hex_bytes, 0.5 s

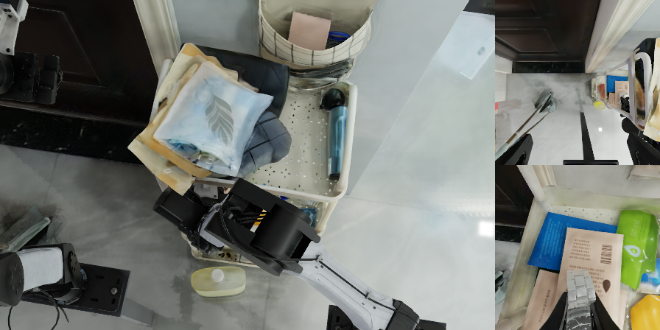R -85 1222 359, 1 74 68, 100 4 -5, 23. L -329 768 404, 6 89 45, 99 1 -15, 94. Camera 1299, 0 95 32, 100 0 0

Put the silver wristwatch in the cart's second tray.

8037F98007F080A80598B800800800800800800000
